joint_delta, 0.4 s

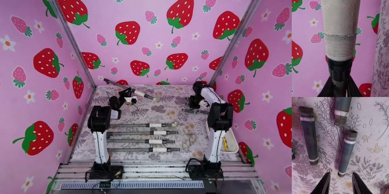R joints -2 123 104 -65 -4 95, 444 -308 67, 12 7 -99, -98 14 -11, 38. L joints -5 124 61 73 28 77, 544 180 174, 83 -54 13, 2 -20 -98, 22. Camera -133 45 894, 64 1 -77, -1 -100 -2

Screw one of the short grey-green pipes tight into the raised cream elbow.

R511565552449536601499 L500500500500500500478
